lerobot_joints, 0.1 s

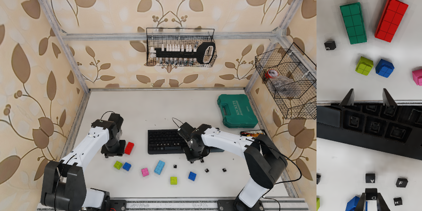R joints 41 99 62 -55 0 26, 217 -117 48, -2 -1 -100, 26 -97 0, 14. L joints -11 80 56 -67 0 -11, 218 262 103, -1 0 -100, -1 -100 0, 37. Camera -123 52 905, 63 1 -78, 0 -100 -1
{"right_j1.pos": 41.0, "right_j2.pos": 99.4, "right_j3.pos": 62.5, "right_j4.pos": -54.7, "right_j5.pos": 0.3, "right_j6.pos": 26.4, "right_grip.pos": 15, "left_j1.pos": -11.3, "left_j2.pos": 80.1, "left_j3.pos": 56.4, "left_j4.pos": -66.6, "left_j5.pos": -0.1, "left_j6.pos": -11.1, "left_grip.pos": 39}

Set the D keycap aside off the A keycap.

{"right_j1.pos": 41.0, "right_j2.pos": 98.3, "right_j3.pos": 63.7, "right_j4.pos": -56.1, "right_j5.pos": 0.3, "right_j6.pos": 26.7, "right_grip.pos": 0, "left_j1.pos": -11.3, "left_j2.pos": 80.1, "left_j3.pos": 56.4, "left_j4.pos": -66.6, "left_j5.pos": -0.1, "left_j6.pos": -11.1, "left_grip.pos": 38}
